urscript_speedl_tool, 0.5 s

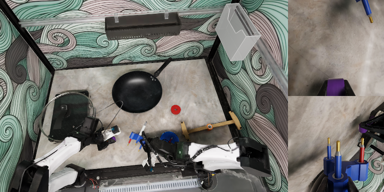R -23 867 251, -65 62 44, -71 -70 -6, 24. L -193 920 280, 55 81 19, 35 -2 -94, 20. Camera 968, -2 86 52, 100 3 0

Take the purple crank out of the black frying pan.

speedl(in_tool([0.000, 0.000, 0.000, 0.00, 0.00, 0.00]), a=5) # right
rq_move(255) # right
speedl(in_tool([-0.032, 0.005, 0.030, 0.00, 0.01, 0.00]), a=5) # left
rq_move(255) # left
